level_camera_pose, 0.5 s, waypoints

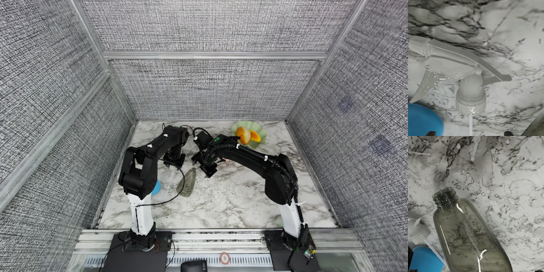R -20 697 347, -37 93 -4, 70 25 -67, 82. L -164 722 375, -19 97 -17, 97 17 -15, 47. Camera 796, 0 77 64, 100 0 0
R495674337463593496570525433082 L459680344481597483597517485047

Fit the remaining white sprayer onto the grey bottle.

R495674337463593496570525433081 L458682344480597484597517485047
